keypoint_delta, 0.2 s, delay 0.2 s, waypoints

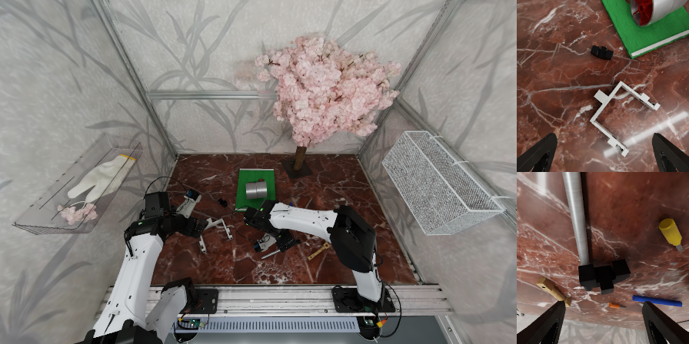R 109 734 266, 39 91 12, -41 6 91, 72. L -246 644 303, 24 82 52, 91 0 -42, 96. Camera 797, 0 77 64, 100 0 0

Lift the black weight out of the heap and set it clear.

R502534503495502485497506495 L501499500498502501497500500
